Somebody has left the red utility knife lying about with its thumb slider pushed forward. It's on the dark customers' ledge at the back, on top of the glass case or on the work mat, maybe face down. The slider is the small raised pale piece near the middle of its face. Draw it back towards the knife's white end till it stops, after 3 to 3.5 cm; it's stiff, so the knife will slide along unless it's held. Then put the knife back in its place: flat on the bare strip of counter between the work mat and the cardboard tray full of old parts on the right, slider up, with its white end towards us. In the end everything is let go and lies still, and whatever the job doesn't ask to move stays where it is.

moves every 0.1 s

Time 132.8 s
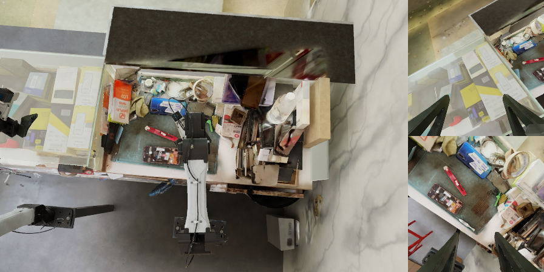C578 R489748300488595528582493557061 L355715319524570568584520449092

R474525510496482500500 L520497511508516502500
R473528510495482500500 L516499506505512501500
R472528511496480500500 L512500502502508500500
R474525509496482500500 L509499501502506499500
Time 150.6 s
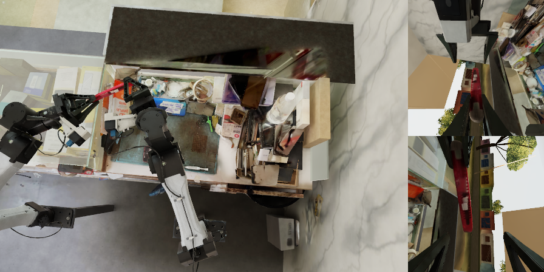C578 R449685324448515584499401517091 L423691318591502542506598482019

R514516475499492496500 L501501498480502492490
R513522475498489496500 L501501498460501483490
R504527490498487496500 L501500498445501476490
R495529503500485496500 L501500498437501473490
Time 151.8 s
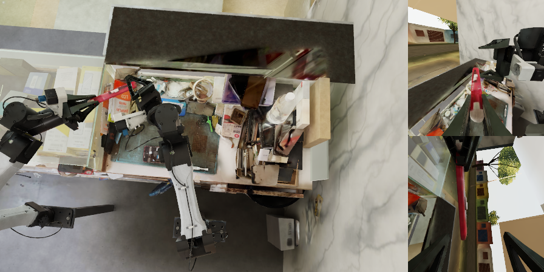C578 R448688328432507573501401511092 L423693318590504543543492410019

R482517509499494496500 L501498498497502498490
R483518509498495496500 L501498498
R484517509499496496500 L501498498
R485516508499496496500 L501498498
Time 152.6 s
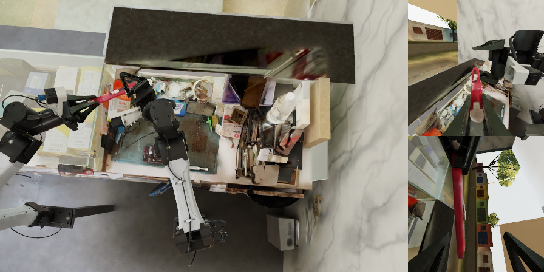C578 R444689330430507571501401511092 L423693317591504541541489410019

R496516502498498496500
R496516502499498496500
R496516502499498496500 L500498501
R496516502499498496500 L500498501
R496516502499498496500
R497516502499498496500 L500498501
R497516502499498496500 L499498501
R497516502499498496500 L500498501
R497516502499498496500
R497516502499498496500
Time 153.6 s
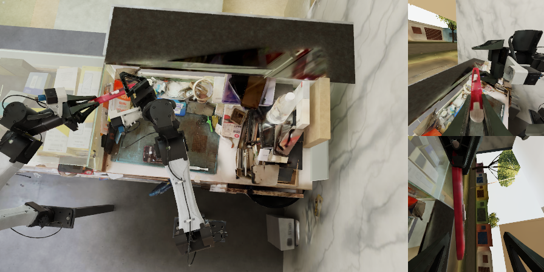C578 R444689330430507571501401510092 L423693317591504541541489409019

R497516502498498496500 L500498501
R497515502498498497500
R497513502497499498500
R497513502497499498500
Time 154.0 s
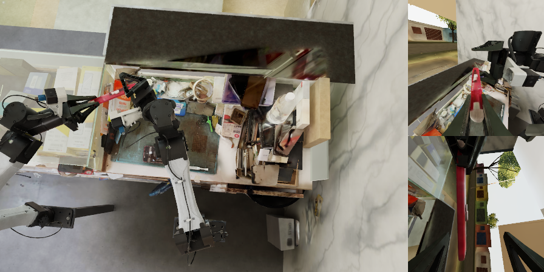C578 R444689330430507571499400509092 L423693317591504541541489409019

R498512502497499499500
R498518502497499499500
R497522502496498499500
R497523502496498499500
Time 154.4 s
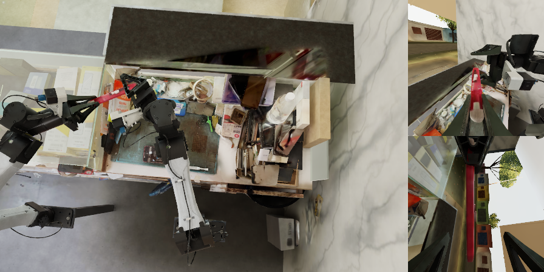C578 R444693331430509571498401511092 L423693317591504541541489409019

R497518502
R498517502
R499509501
R500502500
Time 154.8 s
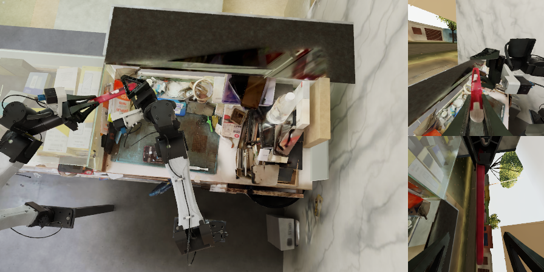C578 R443695331429510570498401512092 L423692317591503541541490409019

hold
hold
hold
hold
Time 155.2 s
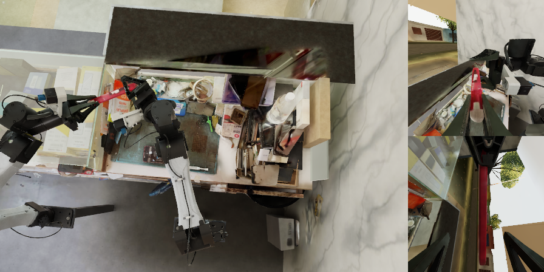C578 R443696331429511569498401513092 L423692317591503541541490409019

R499497500
R499497500
hold
hold
hold
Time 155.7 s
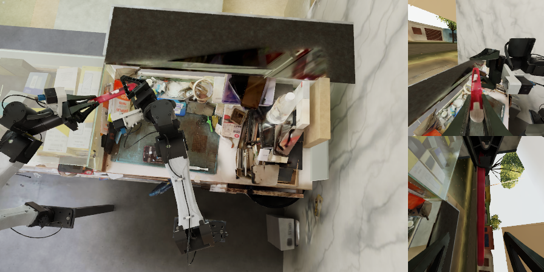C578 R443695331428511569497401513092 L423692317591503541541490409019

hold
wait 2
R501498500500500501500
R501496500
R500496499500500502460
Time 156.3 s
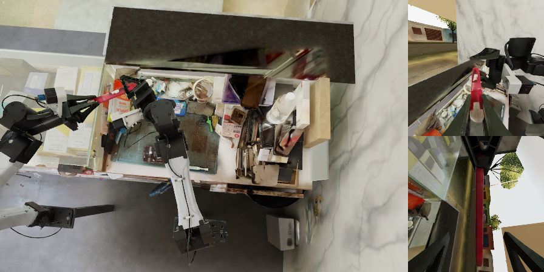C578 R443695331428510569498401512081 L423692317591503541541490409019

R500497499500500502460
R500498500499500501460
R500499500499500501460
R500498500499500501471
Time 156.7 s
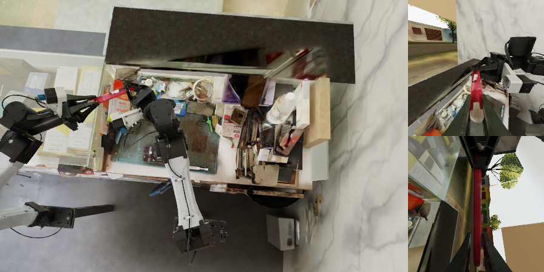C578 R443694331428510569498401512017 L423692317591503541541490409019

R501499500499500501490
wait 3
R494500497
R487499494
R483499492
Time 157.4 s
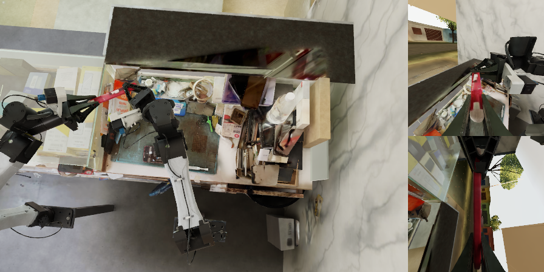C578 R441694330427510568498401513012 L423692317591503541541490409019

R479499490
R480499491500503501500
R481499490500503501500
R477499487
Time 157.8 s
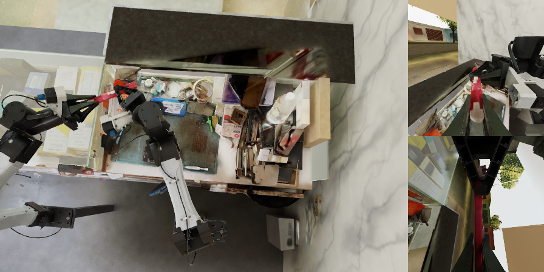C578 R435694328428511569498401513012 L423692318591503541542490410019

R478498486
R484498488
R486498489
R487498489
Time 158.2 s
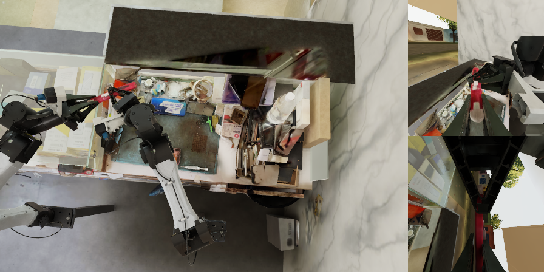C578 R431694327430511570498401514012 L423692318591503542542490410019

R485497487
R483497486 L501501498
R483497485501497501500 L501501498
R483497484501496501500 L502501497
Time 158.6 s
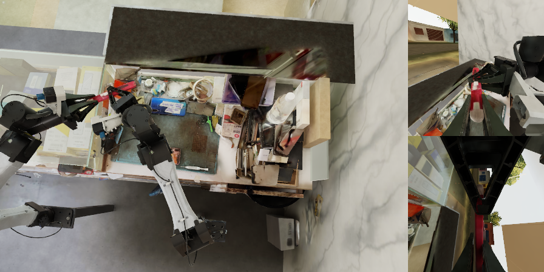C578 R431695327433511573498401514012 L422692318591503542542490410019

R483497484501495501500 L502501497
R483497484501494501500 L502501497
R483498484501493501500 L503501497
R486498485501493501500 L503501497
R489498486501493501500 L503501497
R491498486501493501500 L502501497
R490498486501493501500 L502501497
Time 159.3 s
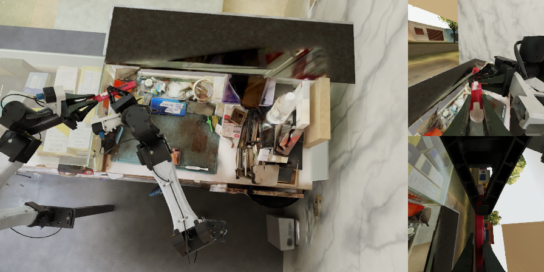C578 R431694328433511574498401514012 L422692318591503542542490410019

R490498486501493501500 L503501497
R490498486501494501500 L502501497
R490498486501494501500 L502501497
R490498486501494501500 L502501497
R490498486501494501500 L502501497
R490498486501494501500 L502501497
R490498487501494501500 L502501497
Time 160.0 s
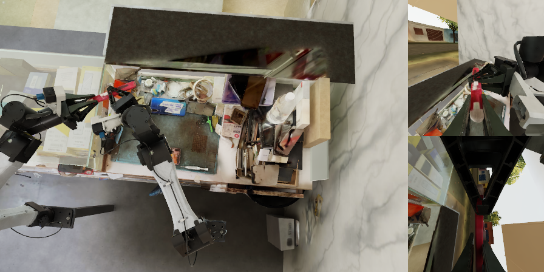C578 R431694327433511573498401513012 L422692318591503542542490410019

R490499488500494501500 L502501497
R490499489500494501500 L502501499
R490499489500494501500 L502501499
R490499489500494501500 L502501499
R490499489500494501500 L502501499
R490499490500494501500 L501501499
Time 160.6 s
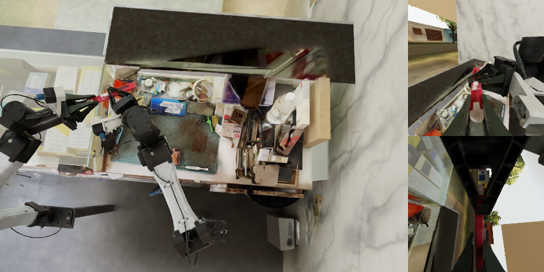C578 R431694327433510573499401513012 L422692318591503541541490409019

R490499490500494500500
R490499490500494500500
R490499491500494500500
R490499490500494500500
R490499490500494500500
R504499497500495500538
R518499503500495500538
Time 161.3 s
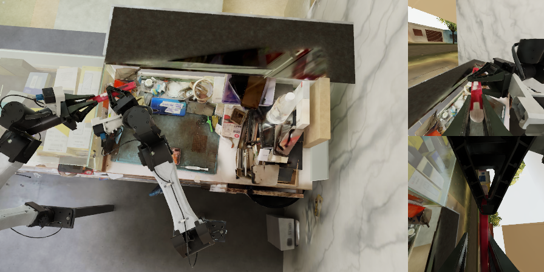C578 R430695326429511570499401514040 L423691317592502540540490409019

R524496506501496500518 L501504500
R528497512 L496504505
R522497512501505499500 L495504506
R527497500501507499540 L495503506
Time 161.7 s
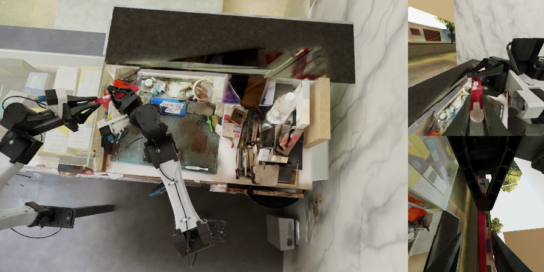C578 R432694325424510564499401514060 L424691316592503539539490409019

R537495491501510498540 L497503504
R546495484500517496521 L497503504
R549495482500523495500 L497502504
R543499492500524495500 L497502504
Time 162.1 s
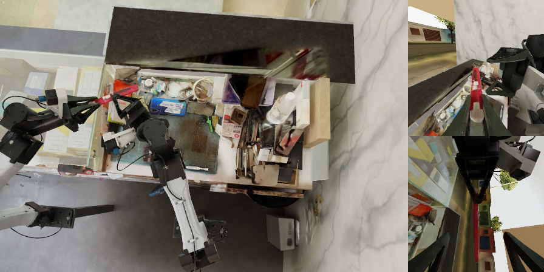C578 R440691314428510568498401513092 L424692316592503539539490409019

R531499498498529494500 L497502504
R517501499496532492500 L497502504
R515502505484531511500 L497502504519499509490
R525493514476531532500 L497502503538499517490
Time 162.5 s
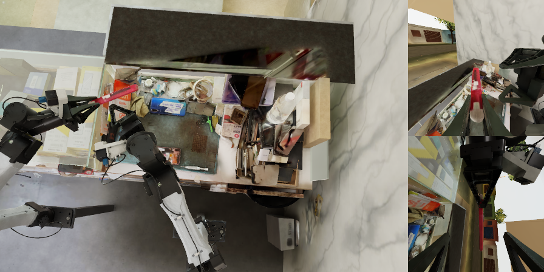C578 R438693308438518576501403524092 L424692316592503540540498408019

R531489518468531549500 L498501502554500523490
R527489515463528558500 L499499502563501526490
R523489512461525563500 L499499501566501528490
R521489511460524565500 L499499501568501529490
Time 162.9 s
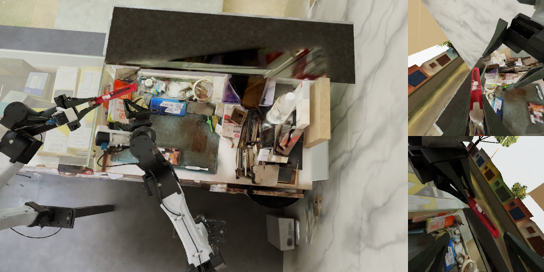C578 R440693310443519580552433553092 L424692317592503539531558424019

R520489510460524566500 L499499501569501529490
R520489511460524567500 L499499501570501529490
R520490511460524567500 L499499501551501521490
R520490510460524567500 L499499501531500513490
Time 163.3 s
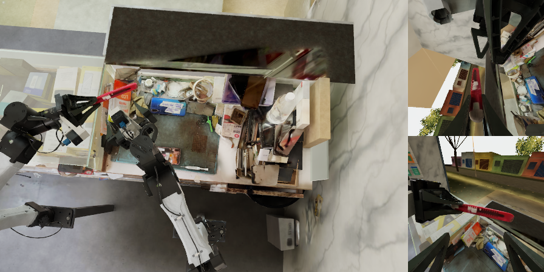C578 R440693310443519580582503557092 L424692316592503539509595470019

R520490510460524567500 L499499501515500506490
R520490510460523567500 L499499501508500503490
R520490511460523567500 L499499501504499501490
R520491511460523566500 L499499502
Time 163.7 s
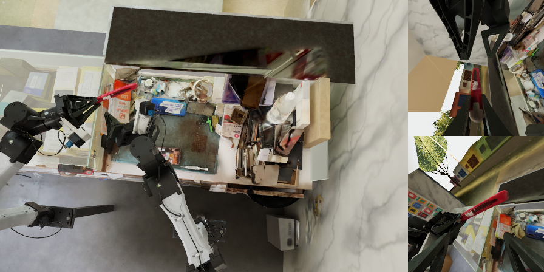C578 R440693309443518580563572529092 L424692316592503539505598479019

R519491511460523566500 L499499501
R519491511460523566500 L499499501
R505491513473527547500
R491490516484531526500
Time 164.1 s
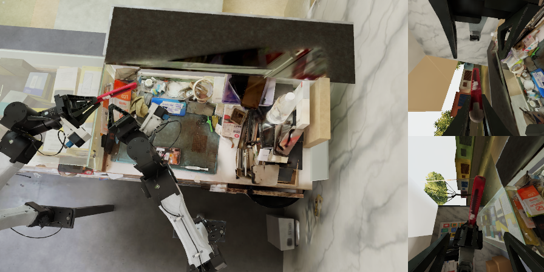C578 R437691308444518581516598489092 L424692316592503539505598480019

R495492519492529511500
R511501535496532502500
R522504542498533497500
R521502542499531495500
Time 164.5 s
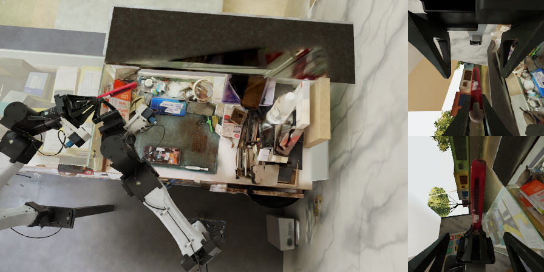C578 R430692313457521588508598481092 L424692317592503540505598480019

R521502533499526495500
R522500529501521497500
R522498526502517498500
R520498526502514498500
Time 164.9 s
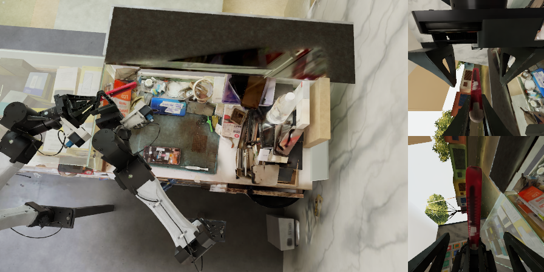C578 R429693318465523591508597479092 L424691317592503540506598480019

R520498526502513498500
R519498525502513498500
R520497525502513498500
R520496519502512498500
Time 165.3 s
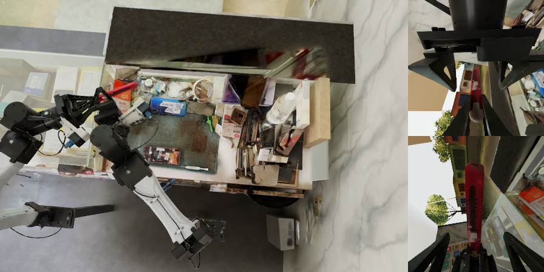C578 R428694320466523591508597478092 L424692317592503540505598480019

R521496514502511498500
R521496513502511498500
R521496513502511498500
R522496513502511498500
R522496513502511498500
R521496513502511498500
R522496513502511498500
R522496513502511498500
R521496513502511498500
R522496513502511498500
R522496513502511498500
R521496513502511498500
R521496513502511498500
R522496513502511498500
R500500500500500500500 L500500500
hold
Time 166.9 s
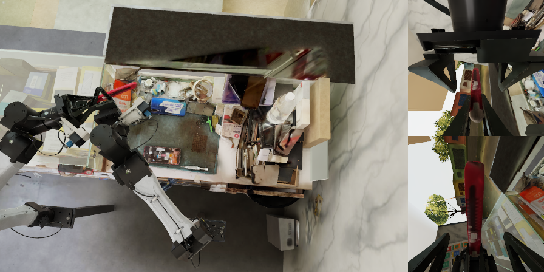C578 R427694320464523590508597478092 L424692317592503540505598480019

R505500503
R511500506501505499500
R514499508501507498500
R512500506501506499500
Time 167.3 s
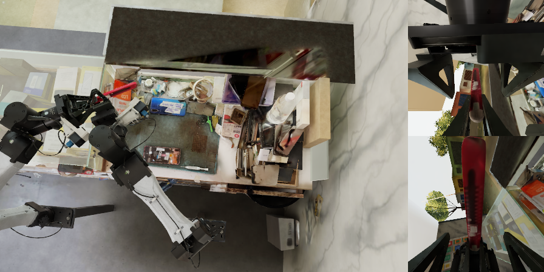C578 R425694319459523588508597478092 L424692317592503540505598480019

R506500503500503499500
R503501501500502499500
R506500503500503499500
R511500506501506499500
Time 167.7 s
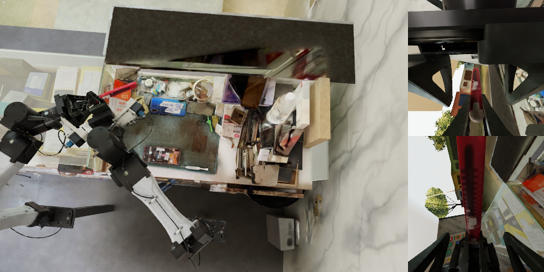C578 R422694317454523586508597478092 L424692317592503540505598480019

R515500508501507498500
R516500509501508498500
R516500509501508498500
R516500509501509498500
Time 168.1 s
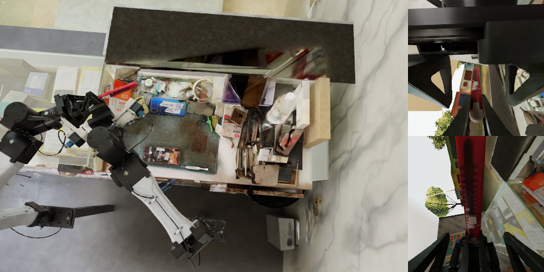C578 R421694317454523585507597477092 L424692317592503540505598480019

R517500509501509498500
R517500510501509498500
R517500510501509498500
R517500510501509498500
R517500510501509498500
R517500510501509498500
R517500510501509498500
R516500509501508498500
R514500508501507498500
R512500506501506498500
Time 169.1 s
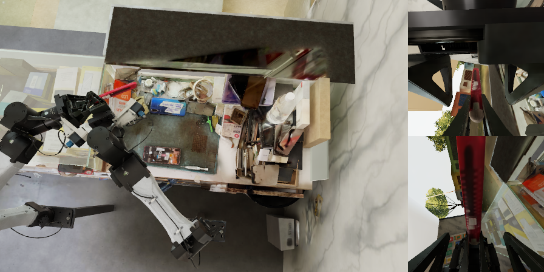C578 R422694317455523586507597478092 L424692317592503540505598480019

R511500506501505498500
R510500506501505498500
R510500506501505498500
R510500505501505498500
R510500505501505498500
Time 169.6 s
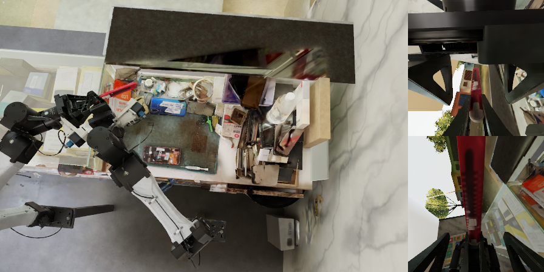C578 R422694317456523587507597478092 L424692317592503540505598480019

R509500505501504498500
R509501505501504498500
R509501505501504498500
R509501505501504498500
R509501505501504498500
R509501505501504498500
R508501504500504498500
